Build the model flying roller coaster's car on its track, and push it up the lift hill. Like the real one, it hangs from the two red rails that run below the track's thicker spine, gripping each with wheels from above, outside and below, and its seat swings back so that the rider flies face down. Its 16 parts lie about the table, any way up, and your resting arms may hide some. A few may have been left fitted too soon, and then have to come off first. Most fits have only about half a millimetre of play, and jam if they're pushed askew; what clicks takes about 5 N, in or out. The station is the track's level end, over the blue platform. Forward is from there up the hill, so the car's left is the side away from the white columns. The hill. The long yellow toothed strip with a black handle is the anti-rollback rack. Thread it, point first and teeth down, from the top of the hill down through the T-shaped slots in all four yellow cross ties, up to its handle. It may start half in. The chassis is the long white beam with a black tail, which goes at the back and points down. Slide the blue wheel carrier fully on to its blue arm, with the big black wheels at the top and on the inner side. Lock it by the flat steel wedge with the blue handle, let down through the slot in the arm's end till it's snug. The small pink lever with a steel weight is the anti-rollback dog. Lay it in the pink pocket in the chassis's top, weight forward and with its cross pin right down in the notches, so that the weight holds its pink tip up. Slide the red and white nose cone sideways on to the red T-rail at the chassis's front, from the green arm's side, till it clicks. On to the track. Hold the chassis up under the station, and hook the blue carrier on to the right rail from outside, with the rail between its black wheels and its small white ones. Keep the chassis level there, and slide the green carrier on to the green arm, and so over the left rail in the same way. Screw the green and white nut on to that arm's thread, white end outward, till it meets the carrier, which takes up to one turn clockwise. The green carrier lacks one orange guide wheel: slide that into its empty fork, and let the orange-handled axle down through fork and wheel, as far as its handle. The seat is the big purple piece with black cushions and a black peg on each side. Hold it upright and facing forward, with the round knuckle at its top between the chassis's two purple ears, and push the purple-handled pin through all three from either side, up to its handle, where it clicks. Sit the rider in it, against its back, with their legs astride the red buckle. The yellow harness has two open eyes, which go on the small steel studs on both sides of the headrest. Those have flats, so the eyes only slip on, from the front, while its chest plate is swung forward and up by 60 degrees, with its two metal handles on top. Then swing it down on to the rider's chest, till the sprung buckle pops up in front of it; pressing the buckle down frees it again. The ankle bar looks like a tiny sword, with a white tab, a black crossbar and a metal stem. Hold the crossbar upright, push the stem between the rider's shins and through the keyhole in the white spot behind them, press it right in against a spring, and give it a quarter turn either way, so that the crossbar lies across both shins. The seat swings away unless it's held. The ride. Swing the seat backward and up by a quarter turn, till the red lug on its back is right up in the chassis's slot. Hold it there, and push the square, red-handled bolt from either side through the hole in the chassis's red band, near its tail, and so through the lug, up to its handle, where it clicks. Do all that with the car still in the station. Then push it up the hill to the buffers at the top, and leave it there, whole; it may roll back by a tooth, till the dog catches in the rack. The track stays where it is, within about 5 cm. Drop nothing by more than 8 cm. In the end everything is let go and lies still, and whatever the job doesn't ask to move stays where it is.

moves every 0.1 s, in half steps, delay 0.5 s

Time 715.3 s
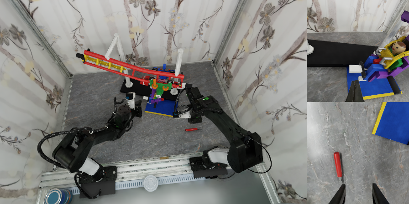C560 R547714343493598519490480598038 L476705368543528585590476462000

R529508426465502487500 L502504502
R528508428465502487500 L502504502
R526508428465502487500
R527508426465502487500
R527508426465502487500
